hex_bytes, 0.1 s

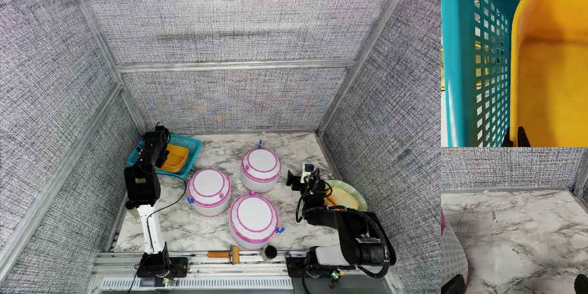R 371 785 483, 7 27 96, 100 -1 -7, 91. L -355 806 562, -35 93 8, 29 3 96, 3. Camera 903, -2 77 64, 100 2 0

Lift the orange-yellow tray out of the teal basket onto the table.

8008008008008008000008B08476FE7417F58A2FFF
